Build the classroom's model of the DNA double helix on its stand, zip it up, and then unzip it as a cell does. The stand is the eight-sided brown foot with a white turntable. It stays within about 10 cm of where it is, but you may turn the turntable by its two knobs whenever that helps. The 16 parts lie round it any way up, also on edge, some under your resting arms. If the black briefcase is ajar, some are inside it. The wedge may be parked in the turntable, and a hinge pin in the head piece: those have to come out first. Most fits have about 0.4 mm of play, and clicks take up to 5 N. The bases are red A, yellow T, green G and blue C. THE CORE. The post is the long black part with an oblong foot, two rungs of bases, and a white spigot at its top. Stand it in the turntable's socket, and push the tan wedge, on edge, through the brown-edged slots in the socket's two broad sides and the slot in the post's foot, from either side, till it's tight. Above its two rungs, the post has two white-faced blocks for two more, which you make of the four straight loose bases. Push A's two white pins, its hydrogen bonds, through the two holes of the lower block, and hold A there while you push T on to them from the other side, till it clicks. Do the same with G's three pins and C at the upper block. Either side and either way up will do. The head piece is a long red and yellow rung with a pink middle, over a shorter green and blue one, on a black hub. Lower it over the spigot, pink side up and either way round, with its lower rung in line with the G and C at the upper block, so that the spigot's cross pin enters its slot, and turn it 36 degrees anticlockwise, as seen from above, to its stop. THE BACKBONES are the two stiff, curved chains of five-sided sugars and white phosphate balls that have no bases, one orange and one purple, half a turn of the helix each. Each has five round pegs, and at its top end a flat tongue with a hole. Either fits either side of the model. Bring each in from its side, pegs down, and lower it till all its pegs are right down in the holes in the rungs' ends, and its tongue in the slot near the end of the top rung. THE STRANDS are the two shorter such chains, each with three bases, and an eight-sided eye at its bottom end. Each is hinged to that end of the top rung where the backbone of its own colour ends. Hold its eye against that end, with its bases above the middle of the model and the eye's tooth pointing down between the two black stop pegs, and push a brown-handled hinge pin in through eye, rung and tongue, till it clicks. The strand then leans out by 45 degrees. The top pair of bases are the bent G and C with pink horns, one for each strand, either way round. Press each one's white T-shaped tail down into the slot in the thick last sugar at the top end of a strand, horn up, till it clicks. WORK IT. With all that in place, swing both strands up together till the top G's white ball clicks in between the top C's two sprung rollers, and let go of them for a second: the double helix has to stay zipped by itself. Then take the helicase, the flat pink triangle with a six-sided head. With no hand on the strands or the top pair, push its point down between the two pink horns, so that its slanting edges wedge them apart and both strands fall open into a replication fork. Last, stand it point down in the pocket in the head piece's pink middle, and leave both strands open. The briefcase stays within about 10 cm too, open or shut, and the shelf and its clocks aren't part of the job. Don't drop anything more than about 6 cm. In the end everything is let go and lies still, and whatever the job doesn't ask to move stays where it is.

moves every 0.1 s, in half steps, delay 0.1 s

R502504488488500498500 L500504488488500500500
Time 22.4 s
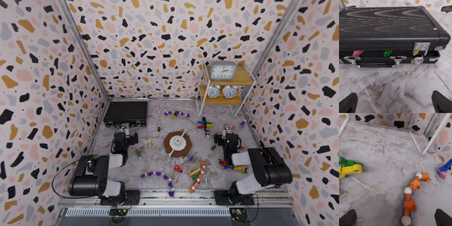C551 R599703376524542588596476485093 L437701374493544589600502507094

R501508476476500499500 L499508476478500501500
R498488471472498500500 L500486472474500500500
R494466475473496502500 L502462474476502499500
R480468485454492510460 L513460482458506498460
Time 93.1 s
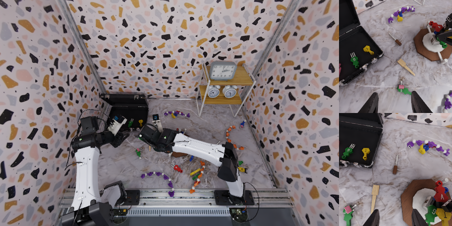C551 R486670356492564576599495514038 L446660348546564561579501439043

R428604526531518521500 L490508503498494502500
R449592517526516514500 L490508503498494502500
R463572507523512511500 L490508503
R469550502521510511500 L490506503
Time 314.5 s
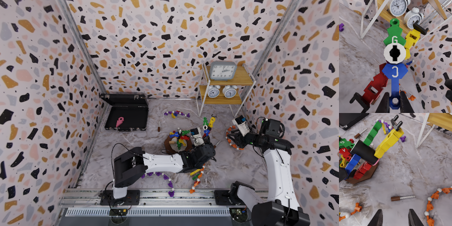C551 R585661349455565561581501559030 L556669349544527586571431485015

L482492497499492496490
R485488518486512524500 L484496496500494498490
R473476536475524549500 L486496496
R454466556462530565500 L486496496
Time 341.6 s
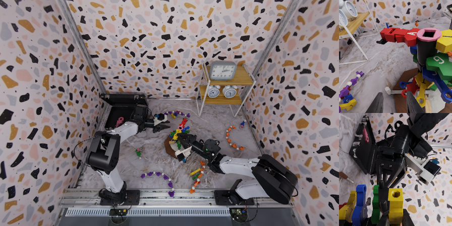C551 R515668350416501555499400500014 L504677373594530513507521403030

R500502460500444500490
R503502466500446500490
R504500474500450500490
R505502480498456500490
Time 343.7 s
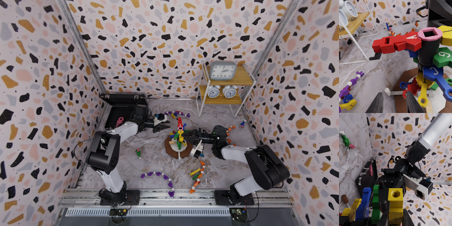C551 R521668349401501512499400499014 L504677373594530513507521403030

hold
R502486502506500503488
R499486504508502503487
R499490504506502503492
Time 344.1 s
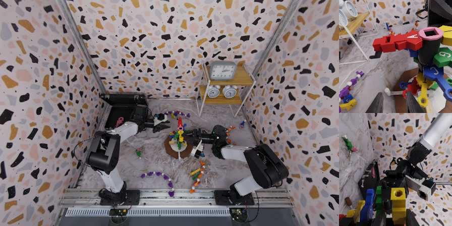C551 R521669349400501510499400501016 L504677373594530513507521403030

R501496504
R501496504
R501496504
R502496502
R501496504
R501496504
R501496504
R501496504
R501496504
R501496504
R501496504
R501496504
R501496504
R499496504
R499496504
R501496504
R502496502
R500496502
R499496504504502501504
R501496504
R501496504
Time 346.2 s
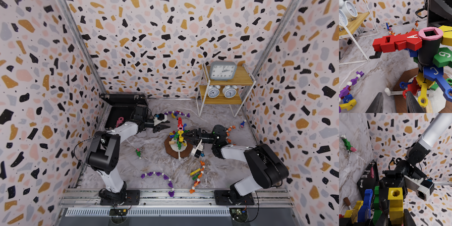C551 R521669349400502510498400502020 L504677373594530513507521403030

R500494502506502503500
R502494502506502503500
R502494502506502503500
R502494502504502501509
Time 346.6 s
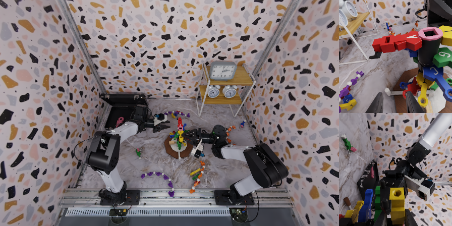C551 R521669349400501510499400502020 L504677373594530513507521403030

R500494502504502501509
R500490502504502501505
R500486502508502503500
R500486502508502503500
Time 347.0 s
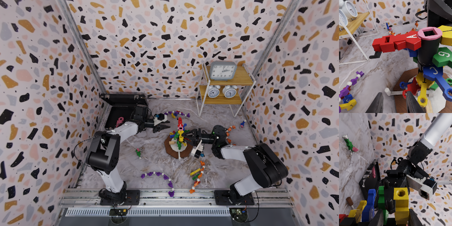C551 R521670349401502510498400503029 L504677373594530513507521403030

R500486502508502503500
R514490500508508501500
R526492500510514499500
R526492500510512499500
R527490498508510499500
R525488496506506501500
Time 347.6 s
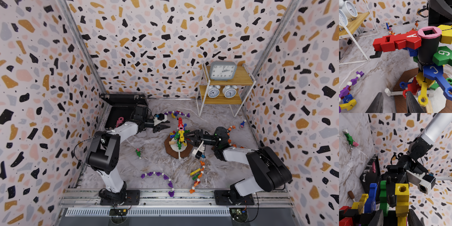C551 R524670349401503517498400502029 L504677373594530513507521403030

R523488493506504501500
R519482493510502503500
R514470490516500504500
R514464490517500507500
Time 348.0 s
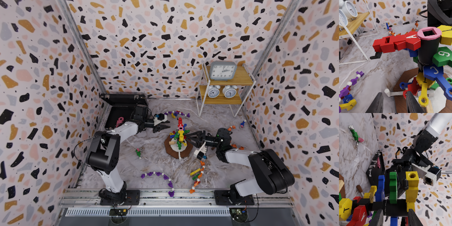C551 R528673350403506522496400507029 L504677373594530513507521403030

R516462490519500507500
R514462490519498507500
R508462489519496507500
R501458490519494507500
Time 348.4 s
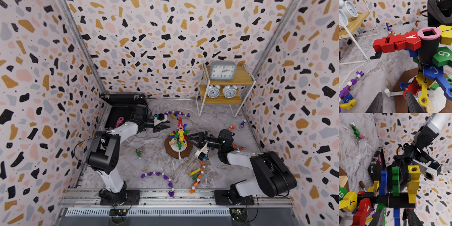C551 R531674350403506525496400508029 L504677373594530513507521403030

R498458488520494505500
R496458487520494505500
R495458489520494505500
R495464489520492505500
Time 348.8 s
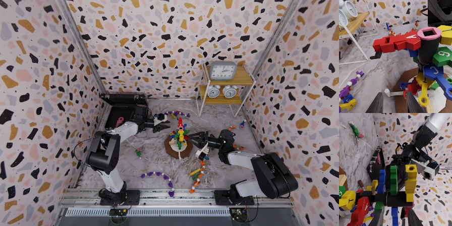C551 R531673349403505526496400506029 L504677373594530513507521403030

R495470491518492505500
R497474493514494504500
R497480495510496503500
R498484498508498503500
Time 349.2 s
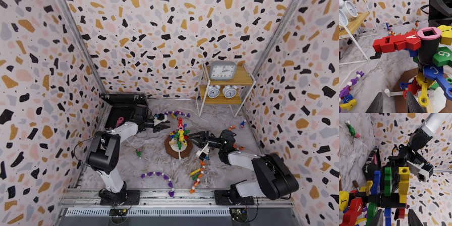C551 R531670349403502524498400501029 L504677373594530513507521403030

R498490500
R498494502
hold
hold
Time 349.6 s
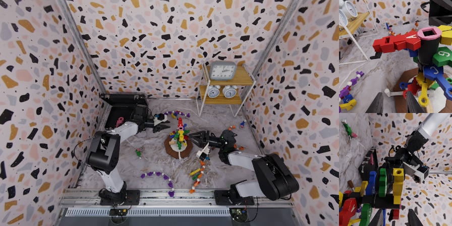C551 R531669348403501524499400497029 L504677373594530513507521403030

hold
hold
hold
hold
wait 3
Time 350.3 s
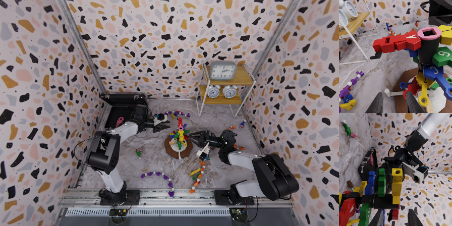C551 R531668348403501523499400498029 L504677373594530513507521403030

hold
R512514526465514503494 L464502501485484508500
R525526550432526508494 L425504501471468516500
R533530565417536512500 L379490497464450523500
R540532572415540514500 L352480487460442525500
R541532567423538515500 L345482466458438522500
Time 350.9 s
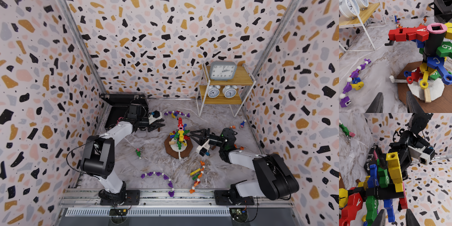C551 R533670354405504532504403523024 L493673375589537525521516404030

R542532561429538514500 L350492448454438522500
R544534557431538516500 L357502427451438519500
R545534555431538518500 L363508412449440517500
R552536558428542524500 L375508401454440513500
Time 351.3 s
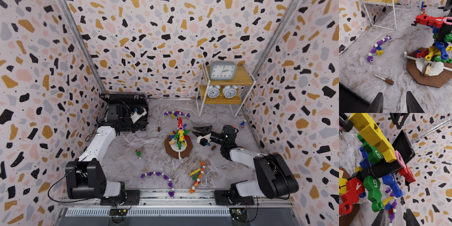C551 R539673363412511546517416552024 L468664369573549548550509414030

R558540559423546527500 L388508395460442512500
R566544560419552531500 L415508405469452508500
R570544561418556535500 L433510416473460504500
R575544557420558537500 L455518435475470503500
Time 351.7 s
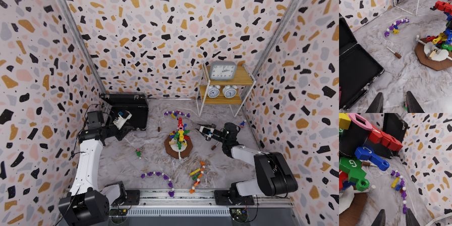C551 R547677372422519560540442571024 L450659356554558562572506431030

R579548554422560539500 L467522447478474501500
R582548548425562542500 L483522465482484499500
R584548545429564544500 L489522478486490498500
R585548539433566545500 L494524489486494496500
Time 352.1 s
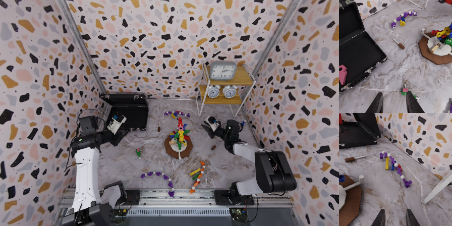C551 R559682381437530572569479569024 L446658349546561564579505439030

R588548535435568545500 L495522493488494496500
R591546529439570548500 L495522495488494496500
R591546525441572548500 L495520495490496497500
R594546520444574549500 L497518495490496497500
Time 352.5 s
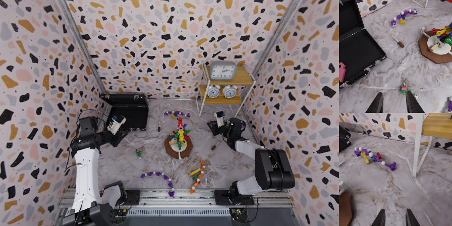C551 R573688387457544579590519539024 L445660348545563563580503440030

R595546514449574547500 L498512498494498497500
R596544508453576548500 L500506500
R597544502455578546500
R597542498459580547500
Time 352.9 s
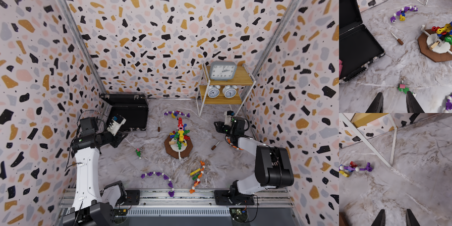C551 R585693389472554580590543502024 L445661348545564562581500441030

R598542492461582545500
R597540486463584543500
R598538482468586542500
R594536479472584538500
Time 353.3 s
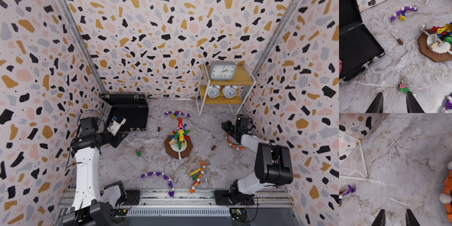C551 R599698389491565576571558459024 L445661348545564562581500441031

R592536477475580535500
R583532482480572529500
R577528485484566524500
R566526493489554519500
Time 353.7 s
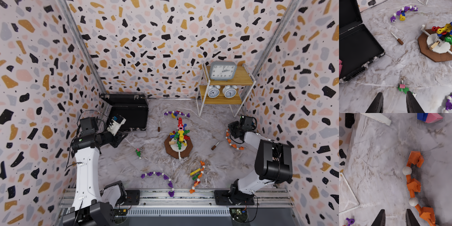C551 R614702387508574567535561429024 L445661348545564562581500441031

R559526498490546515500
R550526501492536511500
R544524502493530507500
R531516498495520503500
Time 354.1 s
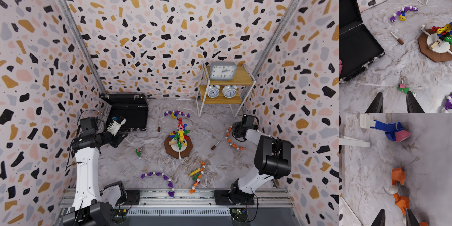C551 R621706388514577563515561422024 L445661348545564562581500441031

R521510495496512499500
R515506494496506497500
R513504494497504495500
R513504496497504495500
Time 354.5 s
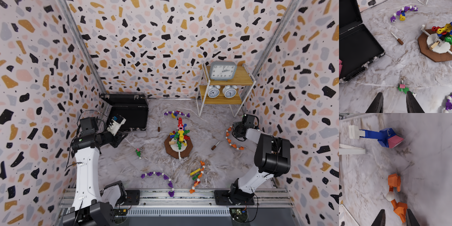C551 R622706388515577561511560421024 L445661348545564562581500441031

R513504496497504495500
R511504495
R507504497
R502504498
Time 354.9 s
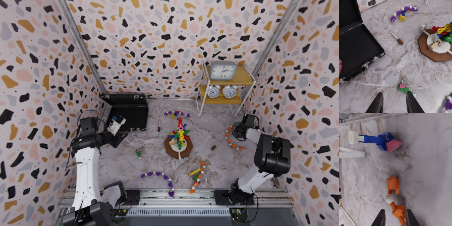C551 R623707388518578560511560420024 L445661348545564562581500441031

hold
hold
hold
hold
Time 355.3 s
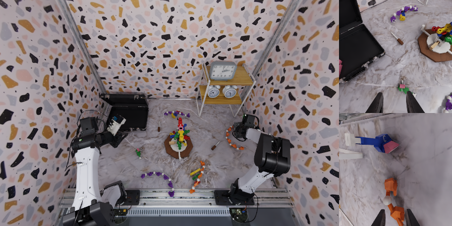C551 R623707388518578560510559420024 L445661348545564562581500441031

R504508517504498499500
R508516529505498497500
R511520536507500497500
R511518534507500497500
R508510527507500497500
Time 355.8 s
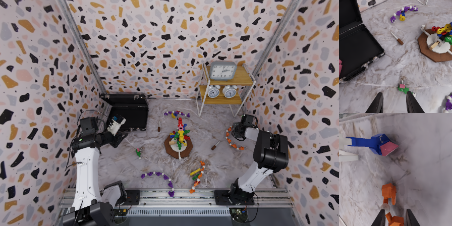C551 R624712391518579559511558419024 L445661348545564562581500441031

R507506523507500497500
R505506519
R504506517
R504508517502498498500
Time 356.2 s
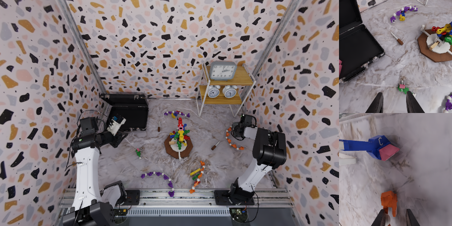C551 R625714393519578559511559420023 L445661348545564562581500441031

R504508517
R502506514
R501504508
R501500506
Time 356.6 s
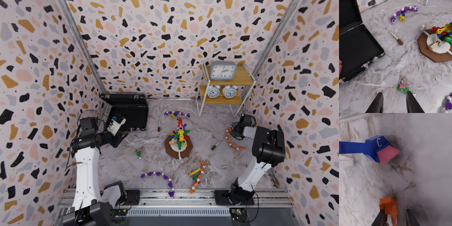C551 R625716394519579559511558419023 L445661348545564562581500441031

R499498506
R499496506
R499498506
R499498506
R499498504
hold
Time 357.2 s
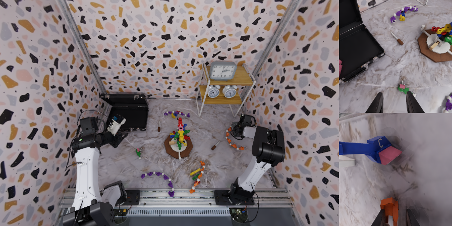C551 R626716395519578560511559420023 L445661348545564562581500441031

hold
hold
hold
R498502498
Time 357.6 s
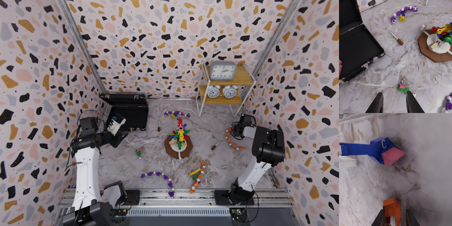C551 R626715395519577561512560421023 L445661348545564562581500441031

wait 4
R499504496
R497506495
R497506495
R497504495
R499506494
R499506494
R497504495498500502477
R498502498500500502477
R498500500500500502492
R498502498498500502495
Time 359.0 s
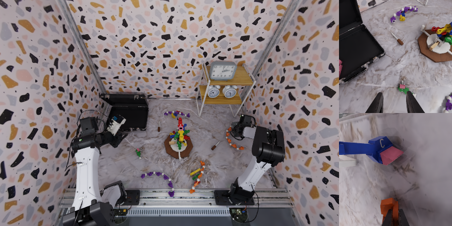C551 R626716395519577561512560421006 L445661348545564562581500441031

R498502498498500502495
R498502498498500502495
R497492492496500501495
R496482485492500503495
R497464490494502501495
R499448494498502502495
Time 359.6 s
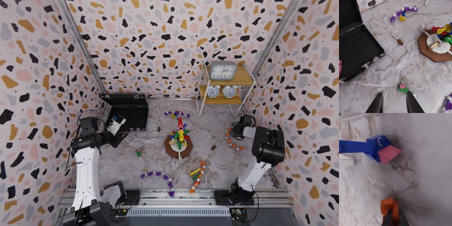C551 R625716394518579559511558419006 L445661348545564562581500441031

R501430504
R506416515510502497495
R505424519513500496495
R506442515510500497495
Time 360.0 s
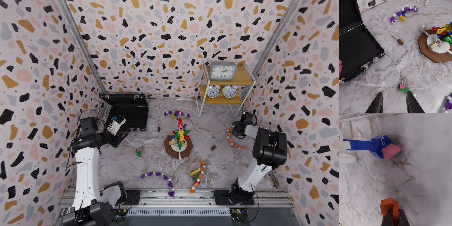C551 R625711393517580557511556418006 L445661348545564562581500441031

R504460513508500497495
R504466513508500497495
R506464515508500497495
R506464515508502497495
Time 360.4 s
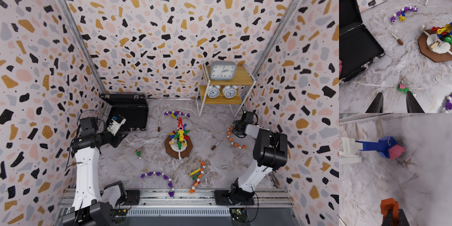C551 R625709393517580557511556418006 L445661348545564562581500441031

R506466515508502497495
R503472510508500497495
R501484504
R502494502
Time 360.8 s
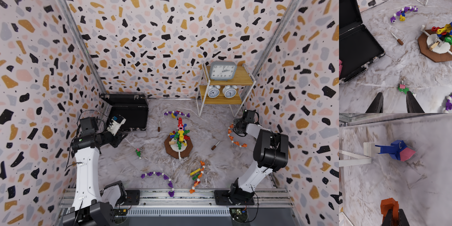C551 R625705394518578560512559420006 L445661348545564562581500441031

hold
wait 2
R467464532518486501495 L505478551517500496500
R435426561536472503495 L511454603531500494500
R403390573548462505495 L534442640540506488500
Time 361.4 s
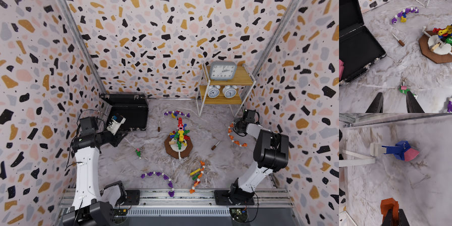C551 R623702397516575564513563423006 L445659353545561565581502441031

R382368576554454504495 L559436652543512482500
R380366561550454503495 L582440643542516478500
R388372548548456501495 L598436635542518476500
R396382535542460502495 L616438618539522471500
